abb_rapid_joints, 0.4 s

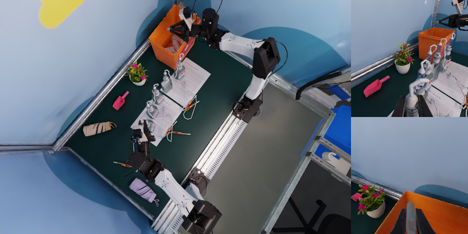R joints -7 109 81 22 -35 -2, 567 -279 288, 88 47 -8, 47 -88 -4, 11. L joints 0 80 45 23 46 7, 393 182 251, 67 -72 -14, -73 -68 3, 17. Camera 211 167 941, 11 -14 -98, -80 -60 0
T_ROB_R: MoveAbsJ [-7.0,109.2,81.3,22.1,-35.5,-1.6], vmax, fine, tool0;
T_ROB_R: g_MoveTo 10.8;
T_ROB_L: MoveAbsJ [-0.2,79.7,45.4,22.7,46.1,6.9], vmax, fine, tool0;
T_ROB_L: g_MoveTo 17.5;

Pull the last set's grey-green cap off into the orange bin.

T_ROB_R: MoveAbsJ [-9.2,112.9,85.1,23.4,-37.9,-2.9], vmax, fine, tool0;
T_ROB_R: g_MoveTo 4.3;
T_ROB_L: MoveAbsJ [-0.3,79.6,45.7,24.0,45.9,7.0], vmax, fine, tool0;
T_ROB_L: g_MoveTo 0.0;
